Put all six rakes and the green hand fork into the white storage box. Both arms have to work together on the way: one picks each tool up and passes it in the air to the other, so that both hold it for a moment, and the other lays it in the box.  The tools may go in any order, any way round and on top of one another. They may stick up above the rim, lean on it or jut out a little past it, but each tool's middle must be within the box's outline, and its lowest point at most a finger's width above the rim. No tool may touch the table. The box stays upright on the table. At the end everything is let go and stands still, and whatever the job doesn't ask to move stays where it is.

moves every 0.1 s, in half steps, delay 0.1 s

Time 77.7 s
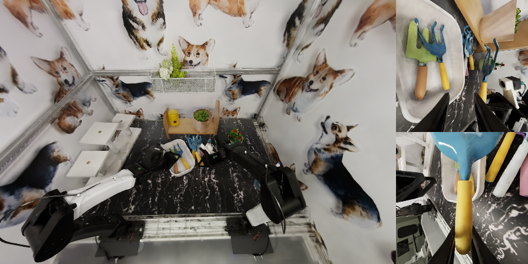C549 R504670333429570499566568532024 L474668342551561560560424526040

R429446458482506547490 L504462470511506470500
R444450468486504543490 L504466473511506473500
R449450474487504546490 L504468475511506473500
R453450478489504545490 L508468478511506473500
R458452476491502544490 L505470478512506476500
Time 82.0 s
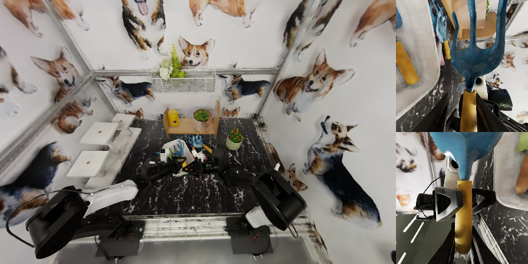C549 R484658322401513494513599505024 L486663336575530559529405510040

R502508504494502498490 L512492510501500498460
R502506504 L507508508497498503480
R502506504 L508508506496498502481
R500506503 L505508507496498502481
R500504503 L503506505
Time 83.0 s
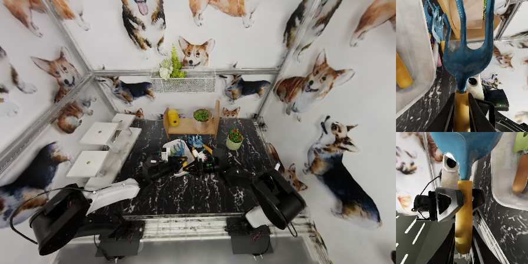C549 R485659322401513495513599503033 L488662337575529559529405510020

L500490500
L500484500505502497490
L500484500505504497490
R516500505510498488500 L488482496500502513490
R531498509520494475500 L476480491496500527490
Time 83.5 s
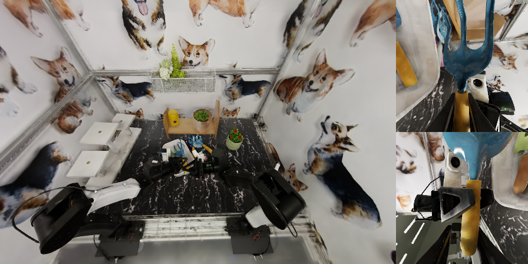C549 R485659322401514495514599504042 L488664337574532559531406512020

R552498524528490466500 L467482494492498539490
R571504536531488461500 L461492497489498545490
R565524519518488465500 L464520497487498541490
R562546512508486468500 L463542496485496542490
R560554515504484470500 L461546497485496542490
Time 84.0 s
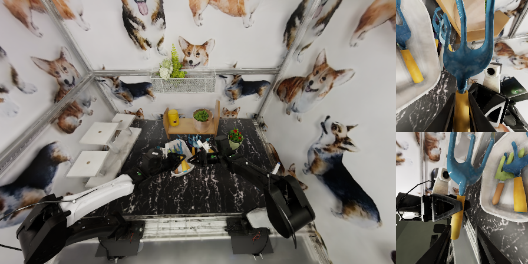C549 R493655332405532499531592525042 L485659337567546558547413515019

R561550536507486469500 L463532504487496541490
R550534527506488477500 L474516507493498531490
R547532525508488478500 L474524510491496531490
R547536530509488476500 L471536507488496534490
R552538550511490473500 L471536510487496538490
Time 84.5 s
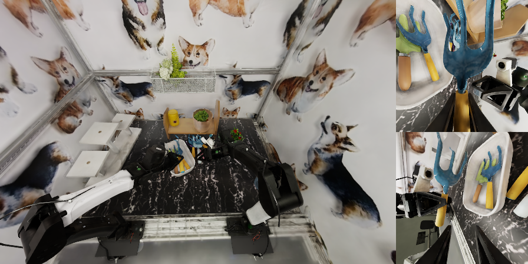C549 R502661340412547497543583536042 L481662338556561556562424520019

R544534538508494478500 L474528507491496531490
R544536535508492478500 L475528506491498531490
R543538539508492478500 L475530506491498534490
R547542556510492475500 L475532508488498537490
R541536541506494479500 L478526505491498531490
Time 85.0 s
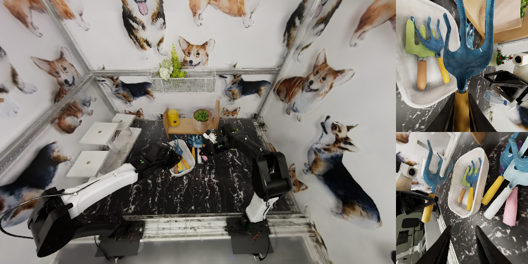C549 R509666352419559500551571547042 L478665340544573553574437525019

R541538538508494478500 L476528504490496535490
R541542541510492475500 L475532503487496538490
R539542547511494473500 L476532504487498538490
R544550551515494468500 L472536506487498546490
R544554548519492464500 L466540504483496553490
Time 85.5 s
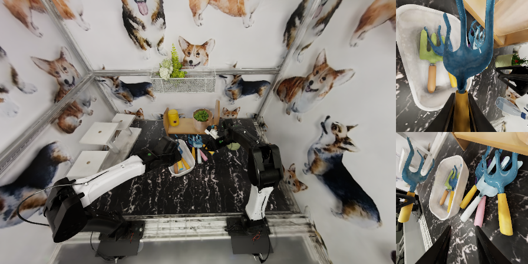C549 R515672363429570505559556558042 L476667343529582550583453530019

R532542533513494472500 L472534500486498543490
R530542529515494471500 L466538498485496547490
R529542528518494468500 L460540496483496550490
R522536523516496474500 L467532499486496543490
R519540521518494471500 L466536498485496547490
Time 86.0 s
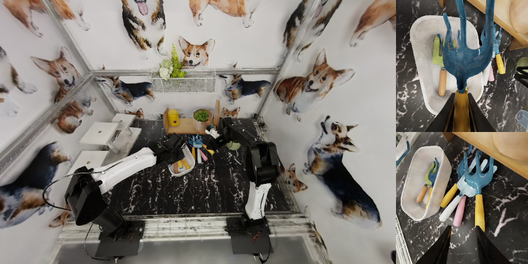C549 R521679370443581513565535568042 L475672347508589544591475534019

R514544514518492468500 L459536493483496550490
R511542506511494473500 L465530495485498544490
R510540500515494471500 L464532494485496547490
R511536499517496473500 L460532489484496549490
R511532496516496474500 L463528491485496547490
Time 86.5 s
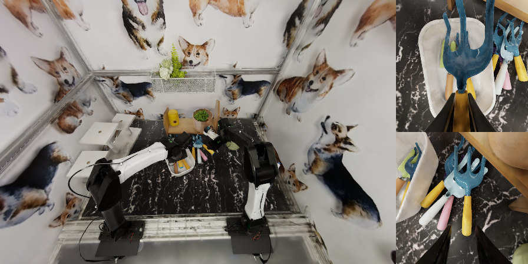C549 R523685374457588522565514575042 L473676349489592539593496536019

R508510499512498482500 L462528487483496550490
R509492505510500490500 L458526485482494555490
R507488501505502497500 L460520483484494549490
R505490497 L458520479482494555490
R503492493 L453518475480492561490
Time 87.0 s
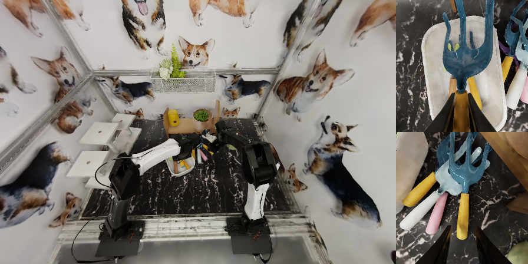C549 R524689374465590527564502577042 L473680351470589533592517536019

R503492490 L458512479484494552490
R503494490 L456510475486496540490
R502496491 L451500471489496530490
R502502491 L458494479491496524490
R502504494 L464496484494498521490
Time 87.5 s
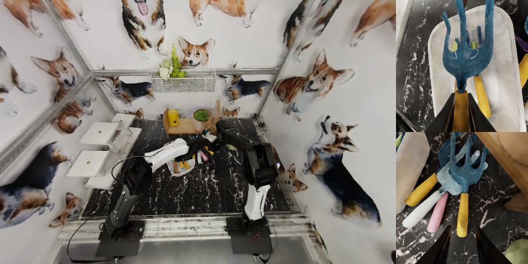C549 R524687374465590528564501577042 L472682350456585528587533536019

R502504494 L468496485495498519490
L473500486495498516490
L479502488494498513490
L485506490495500509490
L492506494
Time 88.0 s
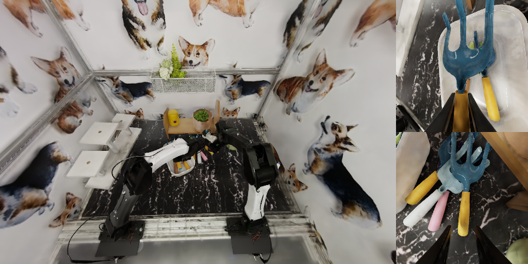C549 R524688373466590526564502577042 L468681349450582526584540537019

L497504497
L500504497
L500504497
L500504497
L500504497
L500504497
hold
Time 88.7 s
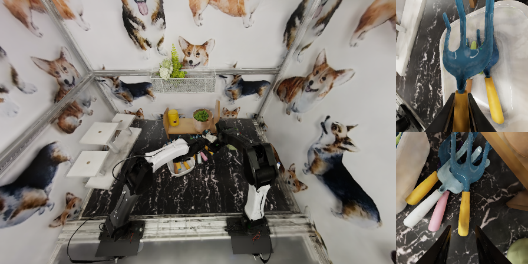C549 R524688373465590526564502576042 L467681348448582526583542536019

hold
hold
L503498503
R499514502501504498500 L503520500500500500490
R499530504503506497500 L500540497500498503490
R499546507504510495500 L500566497498498506490
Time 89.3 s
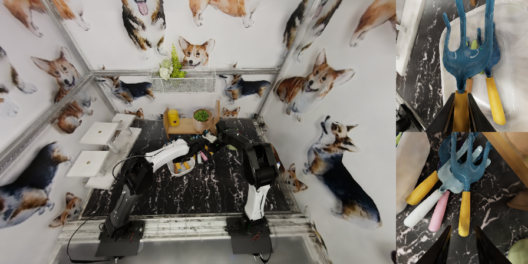C549 R524688373465590526565503576042 L467682347447581525583542536019

R500554513505510494500 L500584500499496507490
R499552514505508494500 L503572505
R500548516505506494500 L505550507
R502544514502504494500 L507524511508498496490
R501542511502502494500 L507512508507498495490
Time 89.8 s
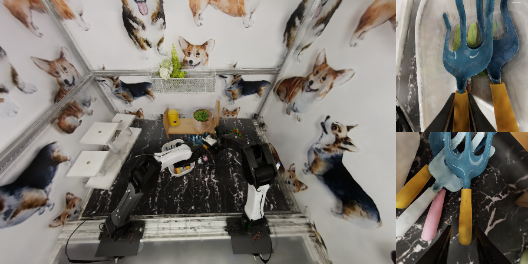C549 R524694372467590529568502573042 L466695346443579522581548535019

R501538508 L503510505
R501536506499502494500 L503506505
R501532506499502494500 L503506505
R501532506498502493500 L503506505
R502530504498500493500 L502506504
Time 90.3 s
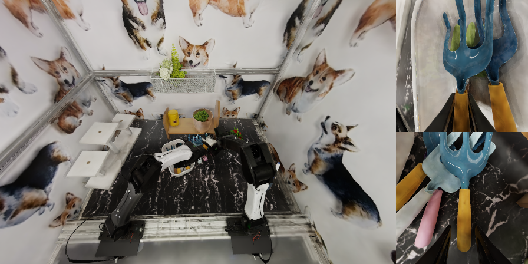C549 R524696373467589530568501573042 L466696346444579523581547536019

R503532503497500495500 L503506505
R502528504497500495460 L502504504503498497515
R500526503499500494460 L503504503500500497515
R502526504499500494478 L503504503500500497513
R502526504499500494478
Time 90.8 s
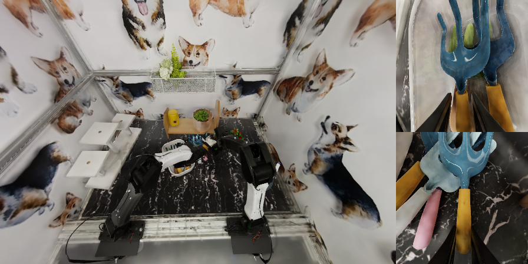C549 R524697373467590530569501573023 L467697347445579525581545537033

R502524504499500494478 L498500496
R502524504 L499500494
R503516497491496498490 L503486497
R505510491484492500490 L508474499
R508504481476486504490 L516450505499502494500
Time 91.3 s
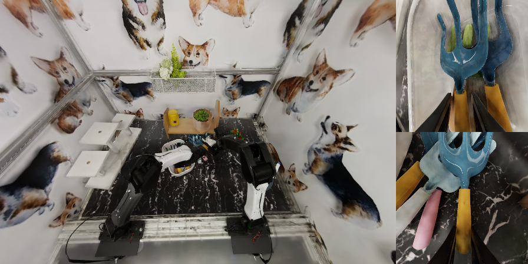C549 R524697373467590529568501573023 L467696347445580525581545537033

R513498467468482508490 L524432509503502490500
R516486451463478511490 L519436505505506481500
R519472438463478511490 L516440503507508472500
R519462425467480509490 L515442504512510463500
R520460414471482507490 L520440511515510456500
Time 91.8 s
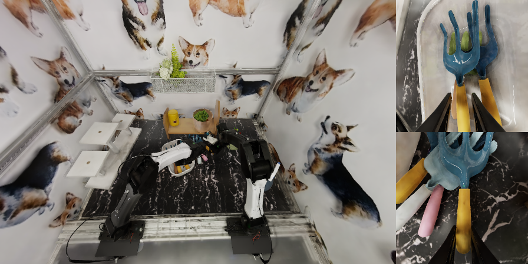C549 R526695372462591515562513577023 L470691348451583526585539535033

R520444414476488511490 L523444519518510453506
R521422419483494515490 L523448526518510453506
R511408435484502523490 L523452526519510454506
R497404449483504530490 L526450526520512452500
R477410461484506536490 L526448526522512451500
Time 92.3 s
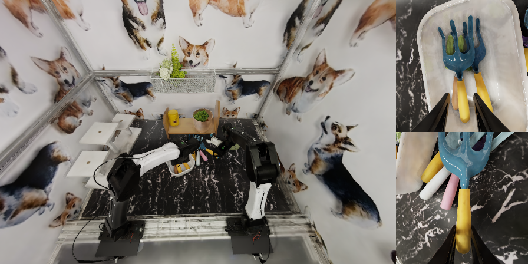C549 R530689361457590503560526576023 L471685348472590533593517533040

R463408470484508539490 L527442527523512449500
R450406476487510541490 L527440530523512449500
R444402481488512544490 L529440531523512449500
R438404481488514544490 L529438531523514449500
R436408484486514543490 L529438531523514449500
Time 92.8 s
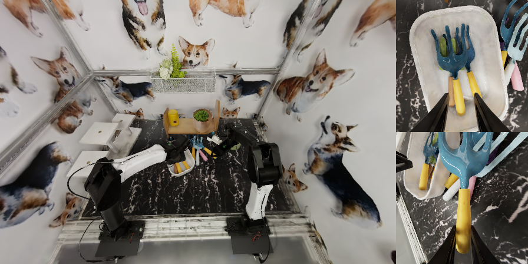C549 R525681357442581496558544568023 L471681348495592539596493529041

R430412485488514544490 L529434531526514449500
R426414484488512544490 L529432531526514449500
R426416487489514545490 L529430531526514449500
R428422484488514544490 L528426533527514447500
R428426484488514544490 L528424533528514449500
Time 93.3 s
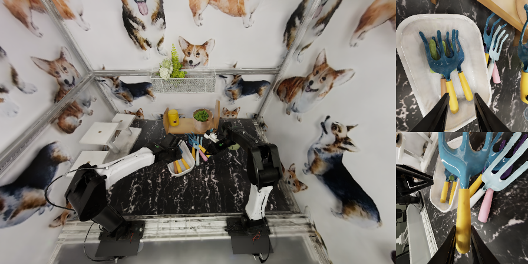C549 R514674356427568495554561558023 L472677350519588544592469523041

R429426486488512544490 L526422531528514449500
R428426488489512545490 L528418533530516447500
R428426491491512547490 L526416531531516448500
R428424494491514547490 L525414530531516448500
R428422496492512548490 L526412528533516447500
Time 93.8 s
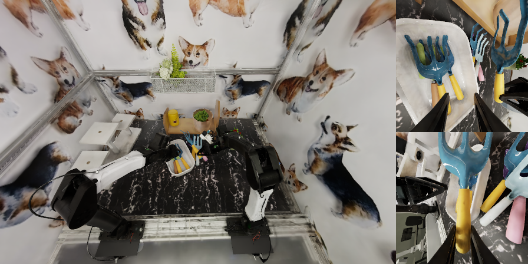C549 R502671352415553495546577544023 L472674353540578548582446518041

R430420501495512547490 L526408528534516448500
R436420503496510546490 L524408527534514448500
R452422505501508537490 L523412526531512458500
R461420507504506537490 L521410525531512458500
R467420507505506535490 L520410523531512458500
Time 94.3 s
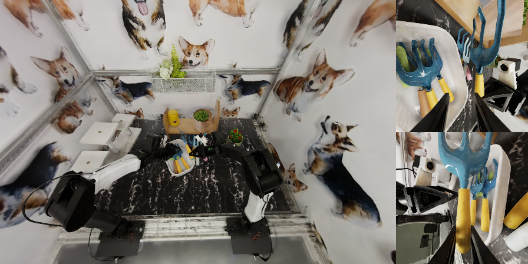C549 R492670352407537500535589531023 L473670355558564550569429511041

R472426500505504535490 L517416521528510461500
R473428499507504533490 L516418518528510461500
R474430500507504533490 L518418519530510460500
R476434501505504532490 L516422518528510461500
R476440501504504534490 L516428518531512458500
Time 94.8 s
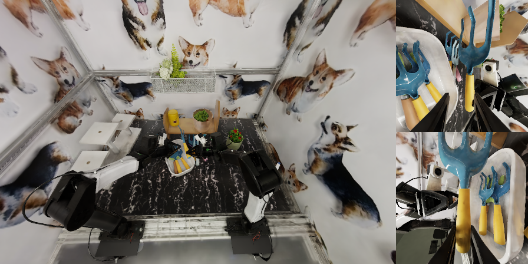C549 R487666352403523505524594523023 L475666357569550552556417505041

R478448502501506537490 L519432518531512455500
R483458502503504528490 L517444514526512464500
R492458504507504521490 L514444511523510475500
R497450507513504516490 L510438510523508480500
R498456506514502511490 L508440509523506485500
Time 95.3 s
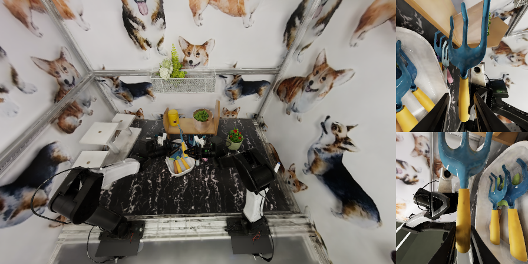C549 R484663351401510507512598517023 L477663359578536552542409500041

R499468504512502507490 L504450508520504488500
R500474503512502504490 L502456507518504491500
R500478503510502503490 L502462507516502493500
R500480500507500503490 L502470504512502494500
R500484500506500502490 L503476503510500498500
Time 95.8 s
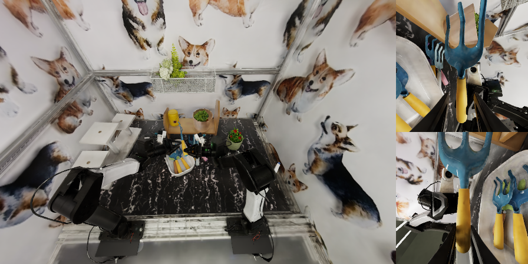C549 R484661352401507509509598520023 L477659360580529552538408493041

R501486498 L502484501507500498500
R501488498 L500490500
R501490498 L500492500
R500494500 L498496499
hold
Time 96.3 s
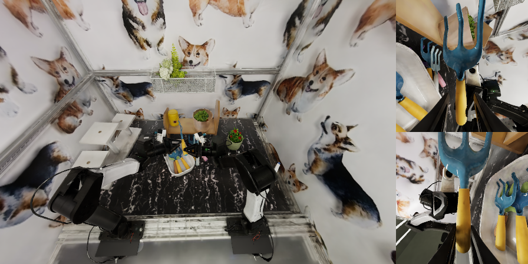C549 R484659352401506509508597523023 L478657360581526553537407490041

hold
hold
hold
hold
L500504500
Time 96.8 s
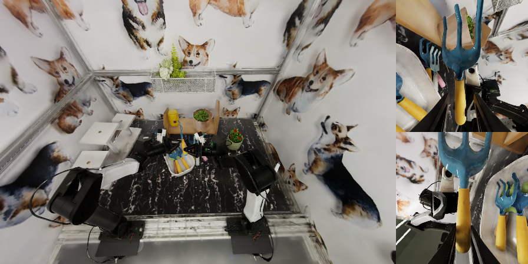C549 R484659352401506509508597523023 L478656360581526553536407489041

L500504500
hold
hold
hold
hold
